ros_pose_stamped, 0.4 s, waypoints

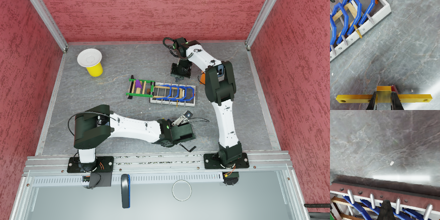R 430 -102 48, 1 23 -97, -15 -96 -22, 0. L 153 -77 66, 60 -19 -78, -61 -73 -29, 17. Camera -195 -17 917, 46 -2 -89, -3 -100 0
right_pose: {position: {x: 0.4298, y: -0.1016, z: 0.0484}, orientation: {x: -0.991, y: 0.077, z: 0.005, w: 0.114}}
right_gripper: {position: 0.0000}
left_pose: {position: {x: 0.1527, y: -0.0771, z: 0.0662}, orientation: {x: -0.870, y: 0.363, z: -0.333, w: 0.029}}
left_gripper: {position: 0.0170}

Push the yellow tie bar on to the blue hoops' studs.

right_pose: {position: {x: 0.4374, y: -0.0950, z: 0.0520}, orientation: {x: -0.990, y: 0.062, z: -0.006, w: 0.130}}
left_pose: {position: {x: 0.1854, y: -0.0782, z: 0.0760}, orientation: {x: -0.852, y: 0.231, z: -0.471, w: -0.011}}
left_gripper: {position: 0.0000}
